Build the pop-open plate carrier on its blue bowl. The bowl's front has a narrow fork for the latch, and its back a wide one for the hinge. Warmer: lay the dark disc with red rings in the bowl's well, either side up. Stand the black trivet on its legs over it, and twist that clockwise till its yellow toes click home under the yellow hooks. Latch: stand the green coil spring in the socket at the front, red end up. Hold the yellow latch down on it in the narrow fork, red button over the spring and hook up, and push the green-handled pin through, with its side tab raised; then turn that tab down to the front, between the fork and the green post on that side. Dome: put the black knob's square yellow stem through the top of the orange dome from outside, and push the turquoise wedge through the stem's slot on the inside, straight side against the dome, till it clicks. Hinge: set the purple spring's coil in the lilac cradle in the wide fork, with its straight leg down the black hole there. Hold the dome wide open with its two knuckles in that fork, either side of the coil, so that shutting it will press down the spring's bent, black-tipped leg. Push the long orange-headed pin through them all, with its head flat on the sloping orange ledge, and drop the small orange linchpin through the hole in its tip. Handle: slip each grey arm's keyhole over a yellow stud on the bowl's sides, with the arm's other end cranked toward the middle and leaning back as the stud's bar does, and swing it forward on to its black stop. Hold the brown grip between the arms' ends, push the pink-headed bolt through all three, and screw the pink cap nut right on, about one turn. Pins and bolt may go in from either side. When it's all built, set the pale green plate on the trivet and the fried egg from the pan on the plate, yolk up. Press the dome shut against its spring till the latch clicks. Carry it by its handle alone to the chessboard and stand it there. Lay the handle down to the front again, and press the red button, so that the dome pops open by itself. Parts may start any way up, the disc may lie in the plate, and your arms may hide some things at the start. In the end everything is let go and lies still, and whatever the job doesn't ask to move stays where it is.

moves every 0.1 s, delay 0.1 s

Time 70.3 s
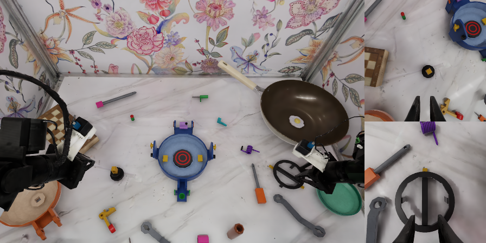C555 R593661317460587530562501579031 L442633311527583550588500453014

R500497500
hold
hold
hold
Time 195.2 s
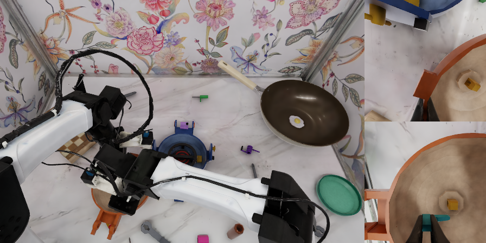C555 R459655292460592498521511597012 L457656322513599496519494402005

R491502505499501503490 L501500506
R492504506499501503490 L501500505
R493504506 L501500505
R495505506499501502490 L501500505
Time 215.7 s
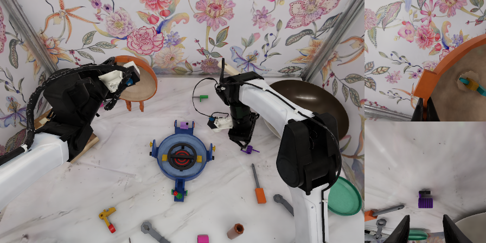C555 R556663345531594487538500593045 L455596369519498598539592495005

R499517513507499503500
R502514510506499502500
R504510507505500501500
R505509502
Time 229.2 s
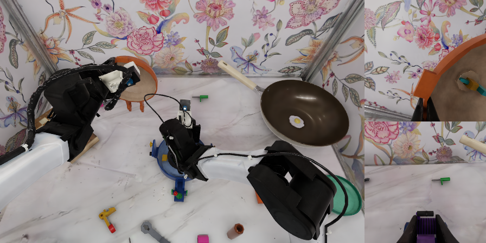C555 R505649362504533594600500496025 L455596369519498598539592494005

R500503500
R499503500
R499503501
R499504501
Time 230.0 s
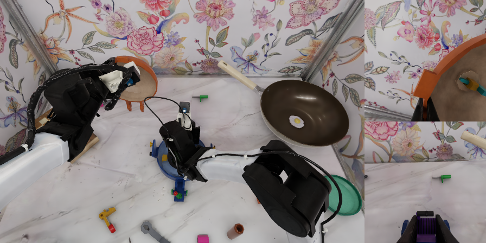C555 R505652362504533594600500496025 L455596369519498598539592494005

R498502498
R498500498
R498499498
R497499498
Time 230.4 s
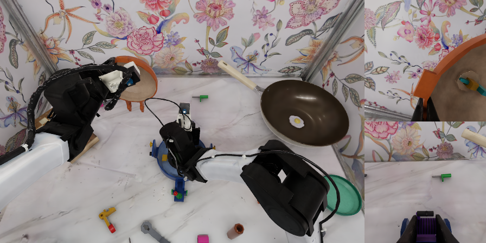C555 R505653362504533594600500496026 L455596369519498598539592494005

R497499498
R498499498
hold
R499500500501500501490
R498500501502500502490
R498503501
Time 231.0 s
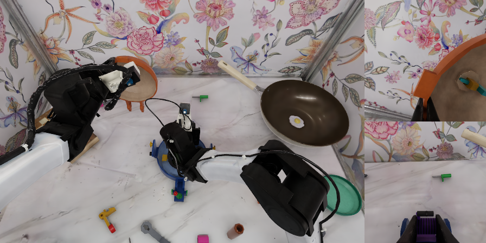C555 R505653362504533594600501496025 L455596369519498598539592494005

R498505502
R498508501
R498510501
R498509501500500500490
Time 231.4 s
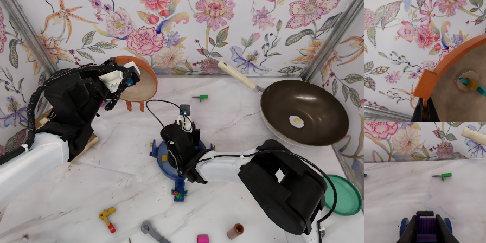C555 R505655362504532595600501496026 L455596369519498598539592494005

R498507501
R498506500
R498506500
R499505500
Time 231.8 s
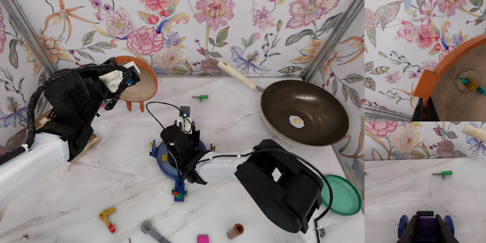C555 R505657362504533594600501496026 L455596369519498598539592494005

R499504500
R499502500
R499502500
R499502500
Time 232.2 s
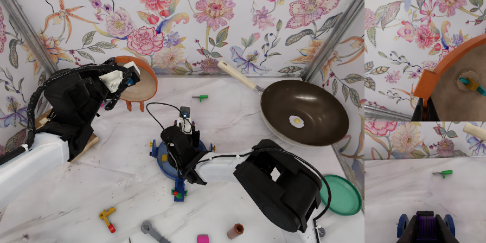C555 R505657362504533594600501496026 L455596369519498598539592494005

R499502500
R499502500
R499502500
hold
hold
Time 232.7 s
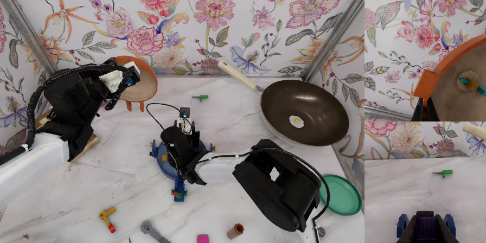C555 R505657362504532595600501496026 L455596369519498598539592494005

R499501500499500500514
R499501500499500500507
R499501500499500500506
hold
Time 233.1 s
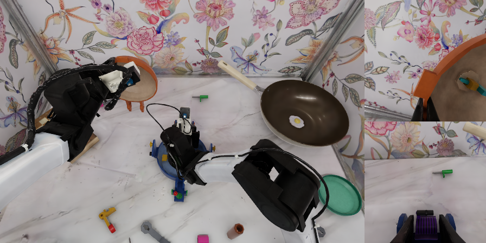C555 R505658362504533594600501496033 L455596369519498598539592494005

R499498500
R499498501
R499497501
R499493495
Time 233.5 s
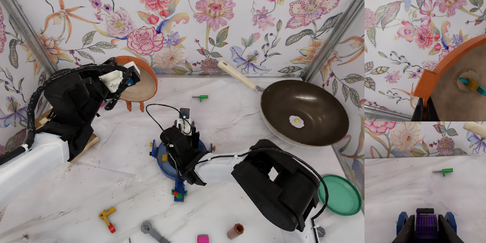C555 R504658362504533594600501496033 L455596369519498598539592494005

R499490489
R500483484
R502475483
R503464485
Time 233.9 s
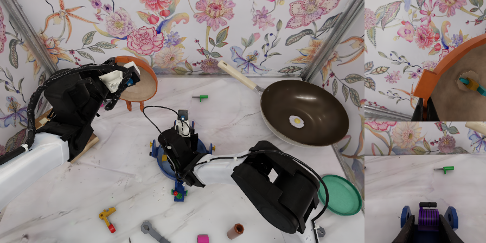C555 R503658359503535594600499497033 L455596369519498598539592494005

R504457490
R513453490498502500500
R519451488493502500500
R518458490493502500500
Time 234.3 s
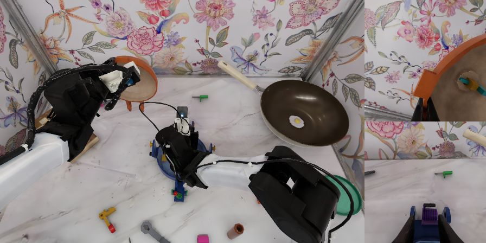C555 R503649356502536593600500498033 L455596369519498598539592494005

R521466482491501501500 L500501500500498500496
R527480474489500499500 L501501500499496500496
R533489467487499498500 L500502500499494500496
R538494463487499498500 L506501500498494500496
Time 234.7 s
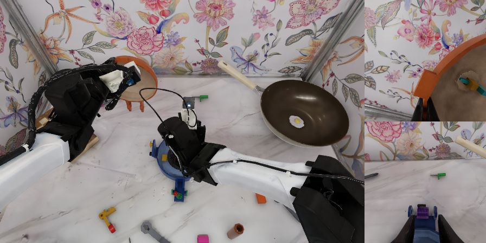C555 R507638351501543590600501498033 L455596369518498598540592495005

R539498462488500499500 L510500500498495500496
R539501462488500499500 L512500500498495500496
R540504463489500499513 L516499500498496500496
R539505463489500499513 L518500501498497500496
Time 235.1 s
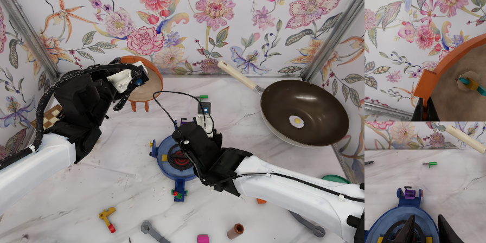C555 R517636340500553585600501500035 L460596368515498599540592496005

R539505463490500499508 L520500501498497500496
R539506463491500499500 L521501500498498500496
R540508463491500499500 L521501500498498500496
R539510464491500499500 L521501500498498500496
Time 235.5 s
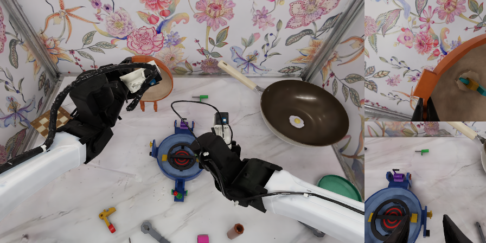C555 R529637327499561579600501501045 L469595368515497599540592497005

R539511464491500499500 L522501500
R538512464490500499500 L523502500
R538513463490500498500 L523503499498499500496
R538515464490500498500 L524505499
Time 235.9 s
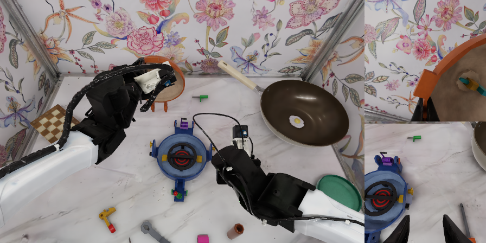C555 R539639317498567574600501502045 L478594367515497599540591496005

R539518463490500498500 L524507500498499500496
R539520463489500498500 L524507500498500500496
R538522464489500498500 L523506500
R537523464488499498500 L521504500
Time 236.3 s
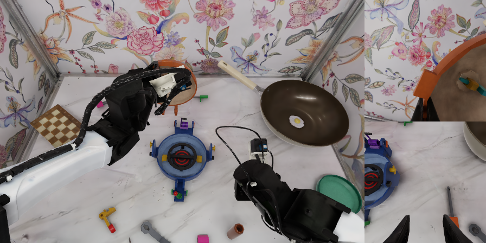C555 R549643307497573568600502502045 L486597366517499598539592494005

R537526464487499497500 L520503500500500499496
R534530466486498497500 L517503500
R530532470485497496500 L513502500
R525532474486496496500 L510499500500499498496
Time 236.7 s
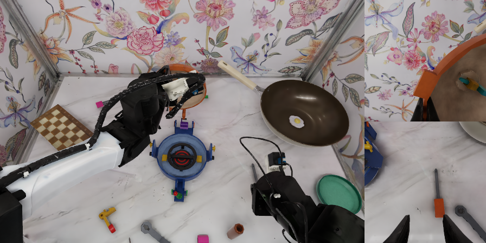C555 R560649299497580560600503500045 L493600365519500598538592493005

R519527479488495497500 L508496501
R513521484491495498500 L506497501
R507518490493495498500 L505499501500500499496
R504517495495495498500 L505500501
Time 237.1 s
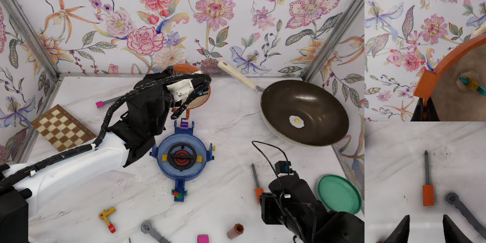C555 R564654295498585553600502501045 L495599365519500598539592493005

R503517498496496499500 L505500501
R502516500497497499500 L505500501
R501513502498497500500 L505499501
R500512503499497500500 L505499501500501499496
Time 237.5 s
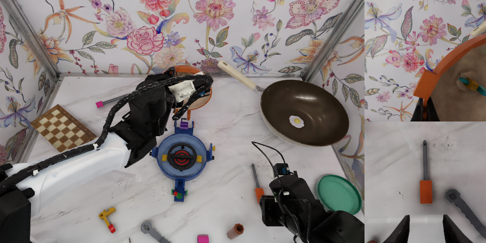C555 R565659294498588548600501503045 L496600365519500598539592492005

R501512504 L505499501
R500511503 L504498501
R500507502 L504498501
R500504502 L504498501
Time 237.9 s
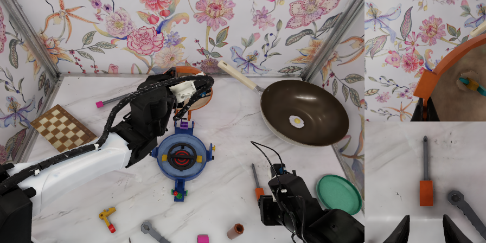C555 R565662295497588547600501503045 L496600365519500598539592492005

R501503502 L504498501
R501503501 L504498501
R501503500 L503498501
R501503500 L501498501
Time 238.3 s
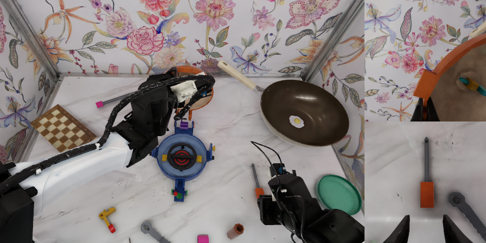C555 R565662295497588547600501504045 L497600365520500598539592492005

L500499501
hold
hold
hold
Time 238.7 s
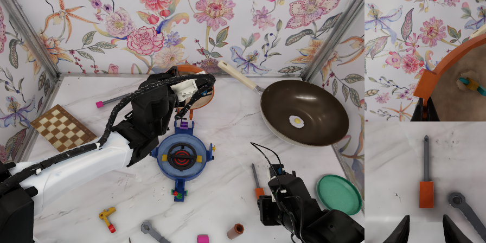C555 R565663295497588547600501505045 L497599365520500598540591493005

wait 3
R498501507504500501500
R495503515509499503500
R495507517509499502500
R495508517508499502500
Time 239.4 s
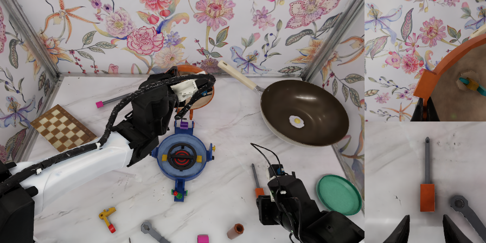C555 R565665296496587550600501505045 L497600365520500598540591492005

R496507516508500501500
R497507514507500501500
R499508510504501500500
R501505507503501499500
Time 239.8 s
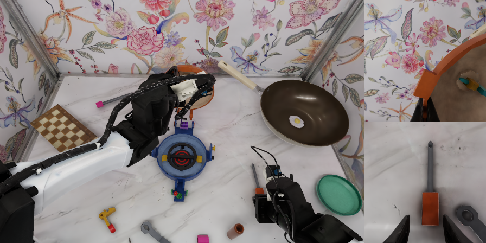C555 R564669299494584555600503506045 L497600365520500598540591492005

R502503505
R503504503501501499500
R504505501
R504506499499501498500
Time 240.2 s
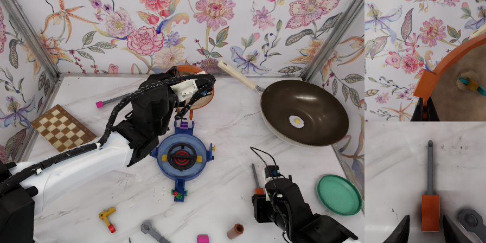C555 R564670300495583555600503505045 L497600365520500598540591492005

R503506497498500498500
R502503499
R502502499
R502501499
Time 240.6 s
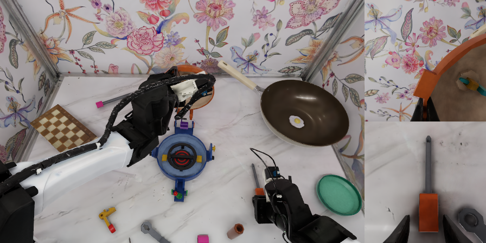C555 R565671299495584554600502506045 L497600365520500598540591492005

R502501500
R502501500
hold
hold
hold
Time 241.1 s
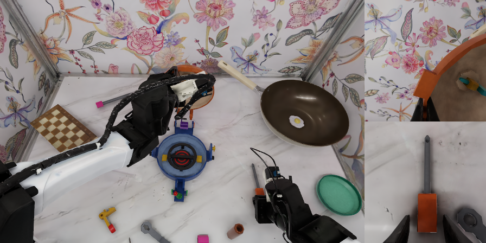C555 R565672299496584554600502505045 L497600365520500598540591492005

hold
hold
hold
R500500500500501499460
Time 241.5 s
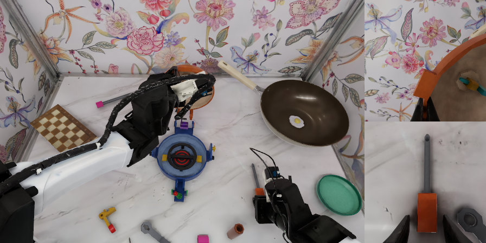C555 R565672299496584554600501506045 L497600365520500598540591492005

R500500500500501499460
R500499500500501500475
R500499500500501500477
R500499500500501500477
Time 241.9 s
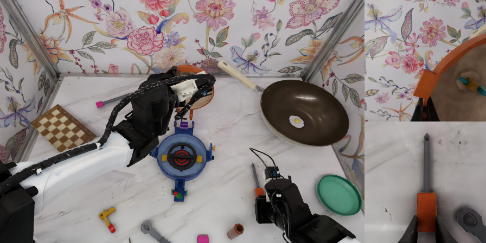C555 R565672299496584554600501505023 L497600365520500598540591492005

R500499500500501500477
hold
hold
hold
hold
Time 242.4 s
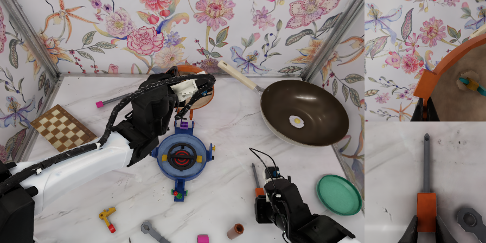C555 R565672299497584554600501504023 L497600365520500598540591492005

R500490500499497499490
R500480500499494498490
R499473505499487497490
R497470509499479497490
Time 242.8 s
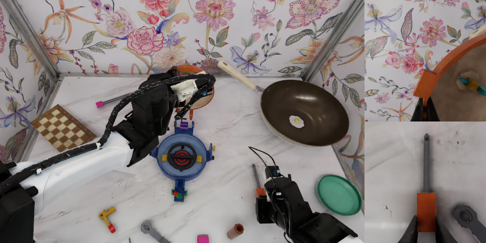C555 R566669299498585552600499506023 L497600365520500598540591492005

R496474516499474496490
R494477520499469495490
R491482526500466495490
R489484531501465496490 L499501500500499499496
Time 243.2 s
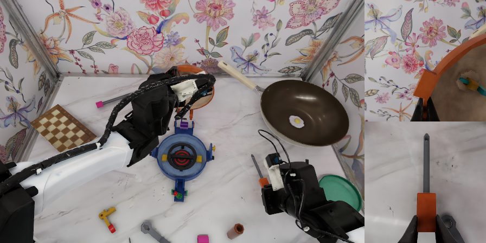C555 R567661306493587549596493526023 L497600365520500598540591492005

R487484539504464497490 L499502499
R486482546507464499490 L500503500
R486481552511465500490 L499507500
R486482554513465500490 L499511500499500500496
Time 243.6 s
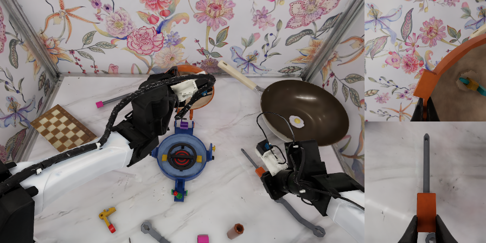C555 R567660315486590542587491549023 L497600365520500598540592492005

R486485540512472501490 L499510499
R486487540512473501490 L499508499
R486488543512473501490 L499507498
R489489538511478502490 L499507499
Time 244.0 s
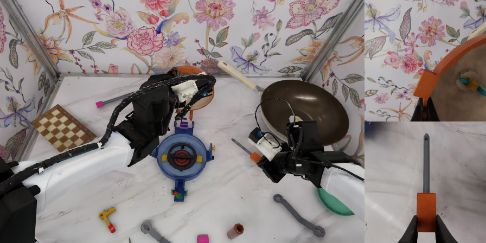C555 R564658327477588541572486568023 L498601365520500598539592492005

R488490541512477502490 L499507499
R487490542513474502490 L499507499
R487491536512478502490 L499507499
R487492537513477502490 L499505499
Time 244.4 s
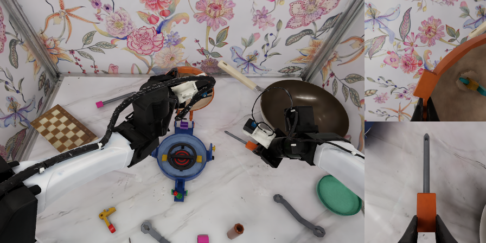C555 R563658340470586541555480581023 L497602365520501598539592492005

R485493536514475502490
R483494542516472502490
R482496542517471502490
R478496535519470502490
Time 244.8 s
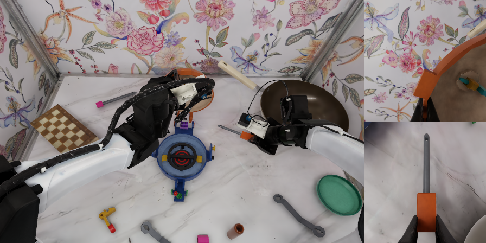C555 R560659349464584542540473588024 L497603365520501598540591492005

R476496530519471502490
R480494520516477503490
R479495516516478503490
R479496513516478503490
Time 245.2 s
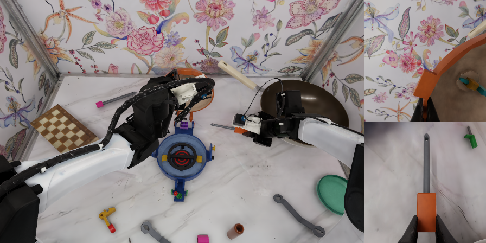C555 R556661356457580542520463591024 L497602365520500598540591492005

R479497511515480503490
R478496508512485503490
R478493506509489504490
R479493504507492505490
